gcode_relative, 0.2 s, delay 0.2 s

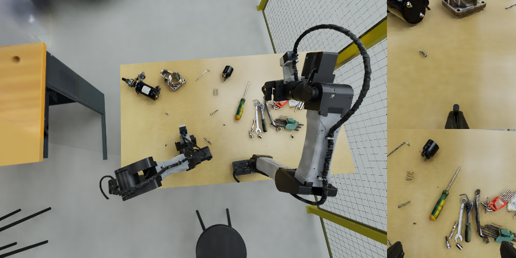R 282 -356 323, 48 0 -87, 0 -100 0, 93. L 221 15 41, 87 12 -47, 11 -99 -5, 4. Camera 62 -18 915, 18 -3 -98, -14 -99 0

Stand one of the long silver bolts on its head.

T2 G91 G1 X-1.9 Y4.2 Z-12.5 A0.7 B-0.9 C-0.9 S0.0
